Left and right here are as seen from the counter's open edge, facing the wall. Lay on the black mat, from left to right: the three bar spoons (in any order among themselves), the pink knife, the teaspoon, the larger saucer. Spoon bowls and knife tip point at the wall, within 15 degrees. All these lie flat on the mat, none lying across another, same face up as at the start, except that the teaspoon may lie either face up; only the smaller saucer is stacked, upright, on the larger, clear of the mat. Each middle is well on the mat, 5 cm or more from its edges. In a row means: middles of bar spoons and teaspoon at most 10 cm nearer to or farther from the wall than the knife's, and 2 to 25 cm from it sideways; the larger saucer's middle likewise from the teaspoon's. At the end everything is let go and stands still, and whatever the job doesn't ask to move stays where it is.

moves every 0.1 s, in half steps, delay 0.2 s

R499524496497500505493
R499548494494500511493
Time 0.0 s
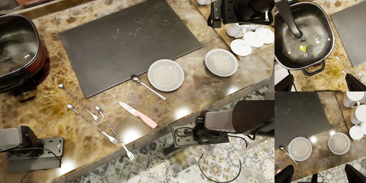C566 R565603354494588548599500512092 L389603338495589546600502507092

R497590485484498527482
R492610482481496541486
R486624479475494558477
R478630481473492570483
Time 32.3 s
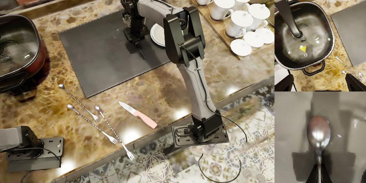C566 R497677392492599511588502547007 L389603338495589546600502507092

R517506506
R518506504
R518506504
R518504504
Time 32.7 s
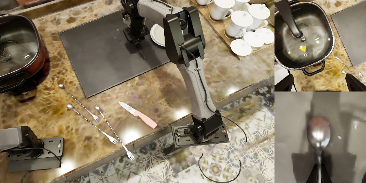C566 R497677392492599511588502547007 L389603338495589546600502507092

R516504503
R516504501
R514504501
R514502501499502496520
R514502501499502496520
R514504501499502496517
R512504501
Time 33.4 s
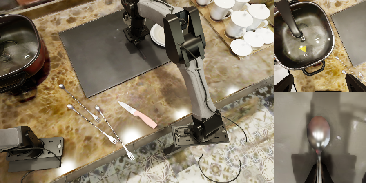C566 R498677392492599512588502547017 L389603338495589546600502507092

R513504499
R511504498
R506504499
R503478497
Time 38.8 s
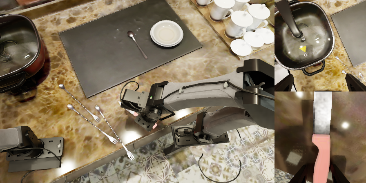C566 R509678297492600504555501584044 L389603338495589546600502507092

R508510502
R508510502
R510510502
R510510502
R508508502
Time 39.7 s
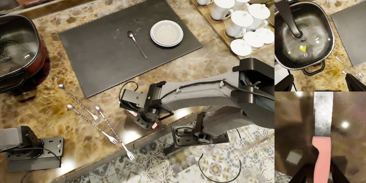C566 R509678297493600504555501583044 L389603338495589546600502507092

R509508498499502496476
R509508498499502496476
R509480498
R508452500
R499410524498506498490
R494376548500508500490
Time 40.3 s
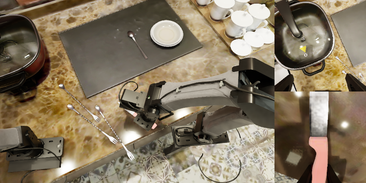C566 R509678297494600504556500583026 L389603338495589546600502507092

R489396596500516498490
R495434626497518493490
R500480643494522489490
R493504646493522486490
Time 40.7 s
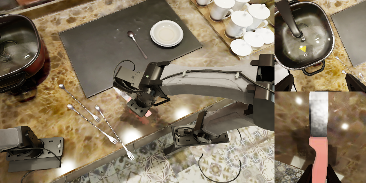C566 R503662309489599507564501577026 L389603338495589546600502507092

R481504645493522492490
R471496651497524497490
R471494653496524499490
R471496651497526497490
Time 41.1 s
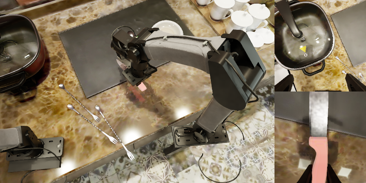C566 R499663336495600507578499563026 L389603338495589546600502507092

R476508638495522497490
R481520625493520494490
R492546584491512494490
R501568551489508494490
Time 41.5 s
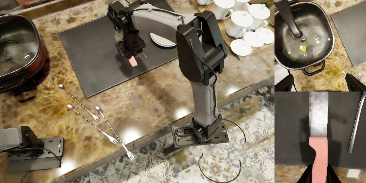C566 R492663362494599510586500551026 L389603338495589546600502507092

R510570510489502494490
R506560499493500496490
R502538500
R502530500
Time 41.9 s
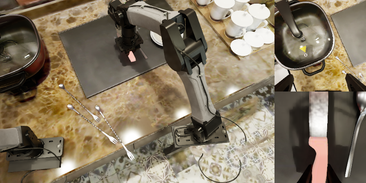C566 R491673374498600507589499546026 L389603338495589546600502507092

R505526497
R508522493
R508522491
R508520490495500497490
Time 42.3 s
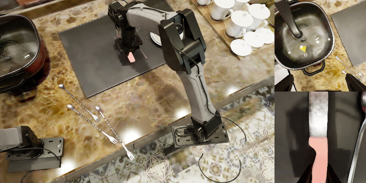C566 R490675375497600508589499546026 L389603338495589546600502507092

R508518490495500497490
R510518490495500497490
R508516491
R506512493
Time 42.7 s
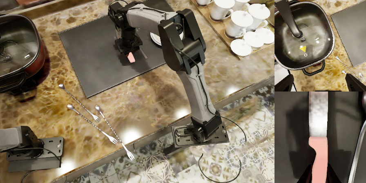C566 R490676375497600508589499546026 L389603338495589546600502507092

R502506498
R502504498
R502504498
R502504498
R502504498
R502504498
R502504498
R502504498
R502504498
R502504498
R502504498
R502504498
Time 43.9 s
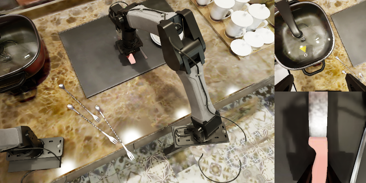C566 R491677374497600507589499546026 L389603338495589546600502507092

R502504498498500500518
R502504498498500500518
R502504498498500500516
R511504504
R513504505503500495500
R513504505503500495500
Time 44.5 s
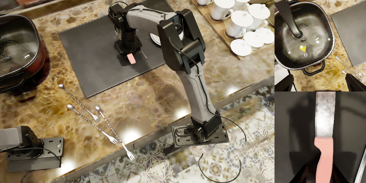C566 R489677373494600505589503546042 L389603338495589546600502507092

R511480504501500494500
R514456503501500494500
R495418485505496495500
R479382467507492497500
R441380434512486503494
R408380404519480508494
R389394380522476513491
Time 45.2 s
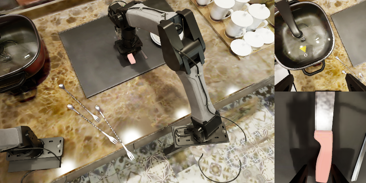C566 R490675372497600502589502546042 L389603338495589546600502507092

R389414371522478513494
R394434383523480515492
R392444395527482518494
R389442398528482522492
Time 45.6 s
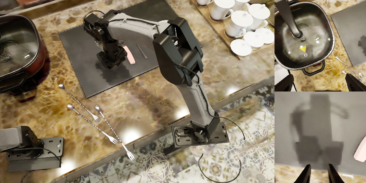C566 R473667350494600504579502562031 L389603338495589546600502507092

R383434399527484524494
R383428405527486526493
R385428409523490525500
R396430432521496525500
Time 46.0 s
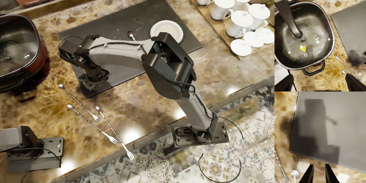C566 R458669329491599509569500573021 L389603338495589546600502507092

R408442451518500520500
R445460478514504513500
R470466498510506508500
R484464507510506508500
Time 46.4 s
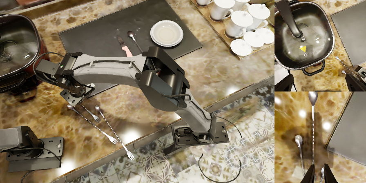C566 R446664317483598513563501577018 L389603338495589546600502507092

R484460509510506508500
R484458509510506508500
R484460507509504508500
R485464505509502508500
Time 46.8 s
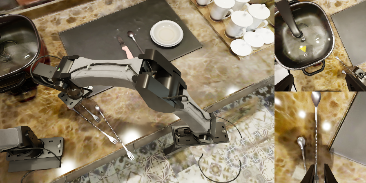C566 R443665316482597515564500577018 L389603338495589546600502507092

R492474500505502505500
R499484496
R499486496
R500486498
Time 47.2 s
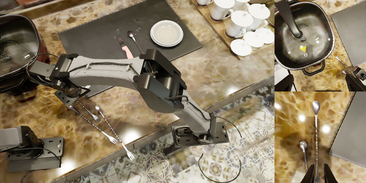C566 R441662317480596518566499575018 L389603338495589546600502507092

R500486500
R498486500
R498486502
R498488500
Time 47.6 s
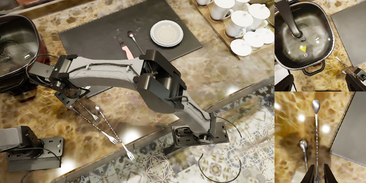C566 R442662316481596519566499575018 L389603338495589546600502507092

R498490500
R500490500
R500492500
R500494500
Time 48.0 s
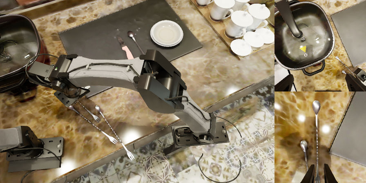C566 R441661316480596519566499575018 L389603338495589546600502507092

hold
hold
R500506500
R500506500
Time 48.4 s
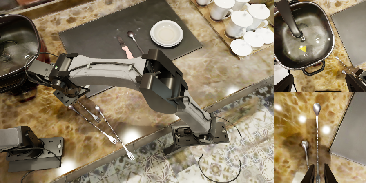C566 R441660316479596519566500575018 L389603338495589546600502507092

R500506500
R500506500
R501516494
R501528488
R503540484
R501550484
R496566489
R493578494
R490578498
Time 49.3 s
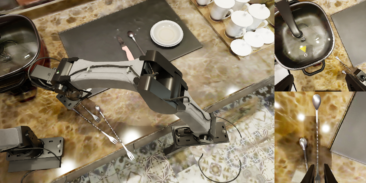C566 R443664315481596518565498576018 L389603338495589546600502507092

R488572499
R486562499
R490562498
R497564497
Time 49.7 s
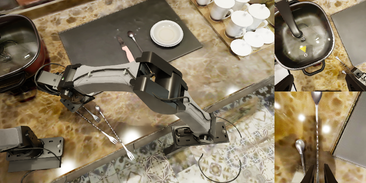C566 R443670314479596519565500576018 L389603338495589546600502507092

R500564498
R503562497499498494500
R505562495498498491500
R507558495498500491500
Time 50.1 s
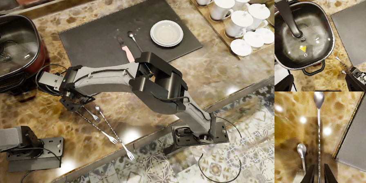C566 R441672315476595519566501576018 L389603338495589546600502507092

R507558495498498491500
R507556495498498491500
R507556495498498491500
R509550496498498491500
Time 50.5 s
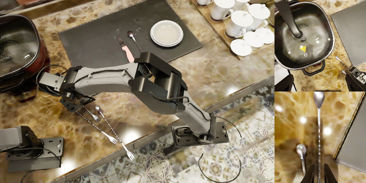C566 R441673315476595519566501575018 L389603338495589546600502507092

R507530495
R498508498
R501508496
R503508497
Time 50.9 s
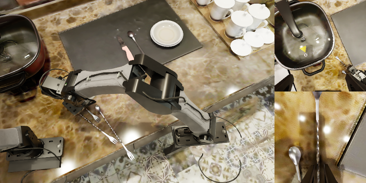C566 R442678315479596519566500575018 L389603338495589546600502507092

R503508497
R503508497
R503506497
R503506497
R503506497
R503506497500500498482
R503506497500500498482
R508506502501500496495
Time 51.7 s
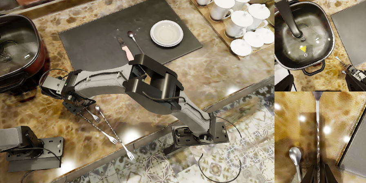C566 R442678315479596519566500575018 L389603338495589546600502507092

R510506502
R510506502
R508506502
R508480502
R507452504
R512410529500506498497
R514370556500512498497
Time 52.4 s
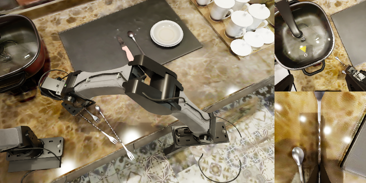C566 R441678314478596519565500576004 L389603338495589546600502507092

R517376610502524502497
R525398657503536507497
R545440682502544502497
R552470683500546498497
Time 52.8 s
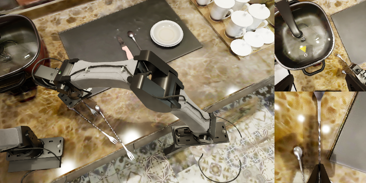C566 R441667322480596520569499572004 L389603338495589546600502507092

R542488665500542500497
R533490648502536502497
R523504611503526505497
R516518579503516505497
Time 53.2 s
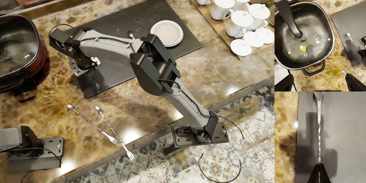C566 R448669351487597523584498554004 L389603338495589546600502507092

R509520545505510507497
R494518527506504510497
R490508518506502510497
R493502515505502507497
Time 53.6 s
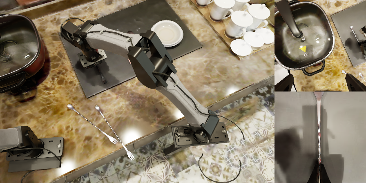C566 R453676362491597523588497547004 L389603338495589546600502507092

R493502515505502507497
R493500515505502507497
R495500515505502507497
R493500515505502507497
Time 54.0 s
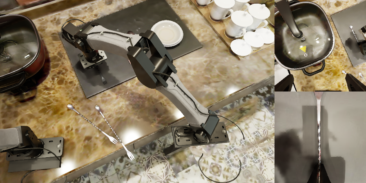C566 R452677362491597523588497547004 L389603338495589546600502507092

R495500515505502507497
R493500515503502507497
R493500515503502507497
R493500515503502507497
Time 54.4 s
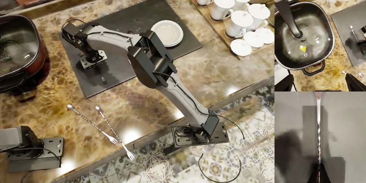C566 R452677362490597523588497547004 L389603338495589546600502507092

R493500515503502507519
R493500515503502507519
R493502513503502507515
R490502508501502506500
R490502510503502507500
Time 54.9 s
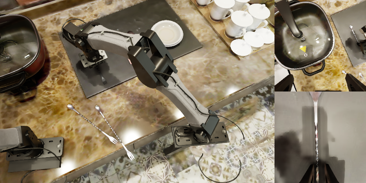C566 R453677363491596525589497546021 L389603338495589546600502507092

R490500510503502507500
R490474508501502506500
R490448506501502506500
R491410474501494506500
R495374440501488506500
R500376385499478506500
R505372346500470508500
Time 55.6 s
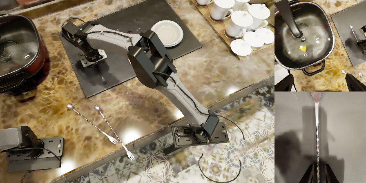C566 R453676363491597524589497546022 L389603338495589546600502507092

R507384326499464512500
R500402330501462515500
R496422339499464516500
R493434345499466516500
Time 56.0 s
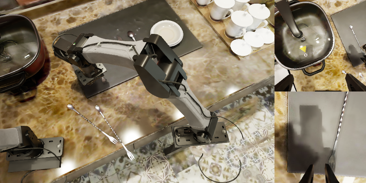C566 R456669336494598518579493561022 L389603338495589546600502507092

R494436349498470518500
R493432351500474520500
R489428379499484522500
R488430405499494522500
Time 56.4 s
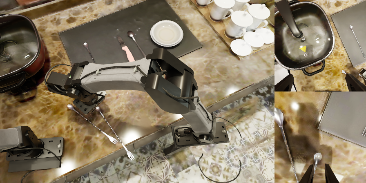C566 R459669308494599513563493578022 L389603338495589546600502507092

R483434453499504522500
R487438485498508520500
R487438503498510520500
R488438508500510520500
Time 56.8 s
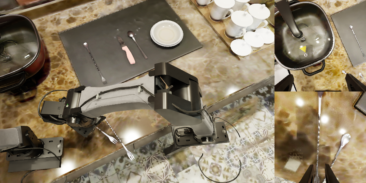C566 R458668292492599512554494584022 L389603338495589546600502507092

R488438508500508520500
R488438508500508518500
R486440507498506518500
R490454506499506514500
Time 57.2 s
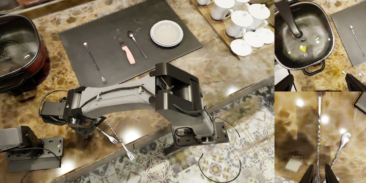C566 R458666291490599512556495583022 L389603338495589546600502507092

R490470506500504510500
R493486503
R496496499
hold
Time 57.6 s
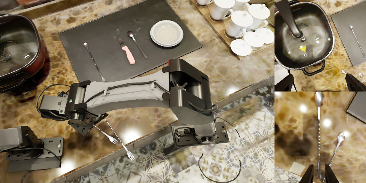C566 R457660292484598513558499581022 L389603338495589546600502507092

hold
R496524501
R491550502
R494580501
R502608500
R504610501499500494500
R502602502499500494500
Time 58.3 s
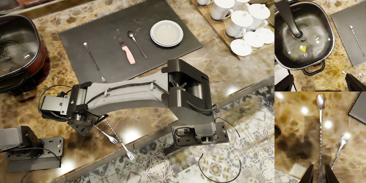C566 R456663292481597513559501581022 L389603338495589546600502507092

R500582502
R502566500
R506554501499500494500
R510550500500500492500
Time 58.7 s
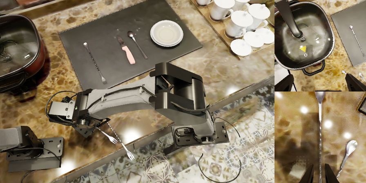C566 R456672293481597513559501581022 L389603338495589546600502507092

R515548499500500490500
R516548499500500490500
R518548500500500490500
R518548500499500487500
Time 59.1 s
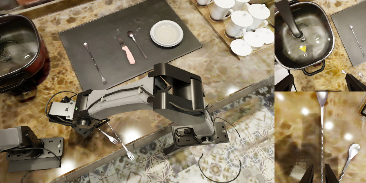C566 R454673293479597513559502581022 L389603338495589546600502507092

R518542500498500489500
R510524500499500494500
R504506499
R500500500
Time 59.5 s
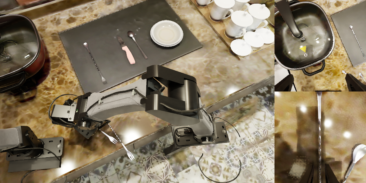C566 R456678293484598513559500581022 L389603338495589546600502507092

hold
R500498500
R502496500
R502494500
R502494500
R502494500500500500479
R502494500500500500479
R502494500500500500493
R502496500
